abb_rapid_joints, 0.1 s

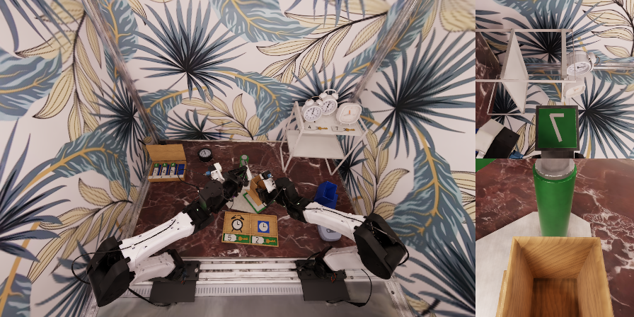R joints 36 81 38 10 1 0, 329 -75 123, 68 47 -55, 57 -82 0, 53. L joints -48 66 43 23 -12 -90, 296 25 314, 80 -60 -3, 2 -2 100, 20. Camera -94 68 887, 62 -3 -79, -1 -100 3
T_ROB_R: MoveAbsJ [35.9,80.6,37.7,10.2,1.0,0.0], vmax, fine, tool0;
T_ROB_R: g_MoveTo 52.7;
T_ROB_L: MoveAbsJ [-48.3,66.3,43.0,23.2,-12.0,-89.6], vmax, fine, tool0;
T_ROB_L: g_MoveTo 19.8;

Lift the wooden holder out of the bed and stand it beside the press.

T_ROB_R: MoveAbsJ [27.3,75.4,41.4,-0.1,0.3,-0.1], vmax, fine, tool0;
T_ROB_R: g_MoveTo 38.1;
T_ROB_L: g_MoveTo 6.1;
